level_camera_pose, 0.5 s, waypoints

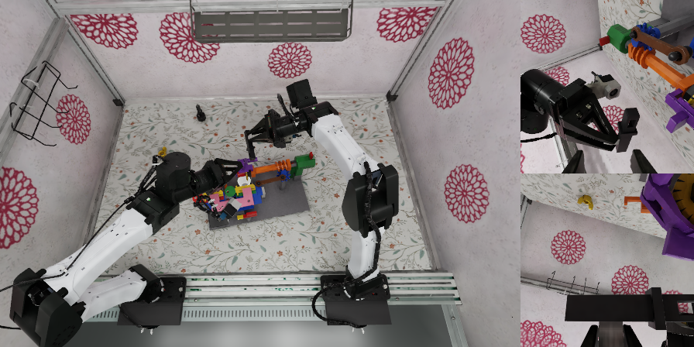R -34 671 447, -89 45 -3, 15 24 -96, 15. L -77 652 332, 77 37 53, -45 89 4, 35. Camera 905, -1 90 44, 100 2 0
R492668362411545497515524404015 L481663333577537553455589504035

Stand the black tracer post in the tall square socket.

R490660353408537488519517403000 L481662334576535554456589506034
